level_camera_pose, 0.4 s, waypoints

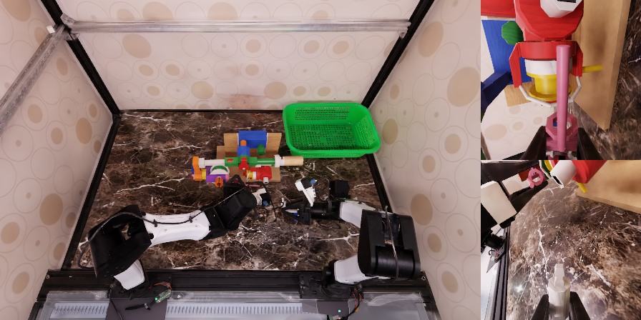R 159 837 324, -93 32 19, 36 64 68, 15. L -12 785 403, 10 39 91, -3 92 -39, 25. Camera 912, 0 85 53, 100 0 0
R540709331407532519536564568015 L497696351510539591497592461025

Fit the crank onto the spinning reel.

R540709331407532519536564568000 L497694351513538592499592462000
